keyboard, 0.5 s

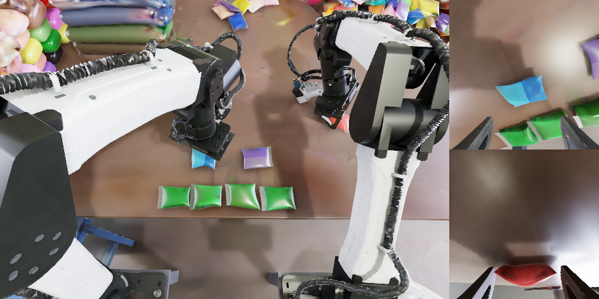R 306 551 357, 38 89 -26, 56 0 83, 69. L -45 496 233, -1 100 -1, 89 0 -45, 71. Camera 565, 0 91 42, 100 0 0

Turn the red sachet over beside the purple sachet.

R> a1 r1 x12 L> r1 x12
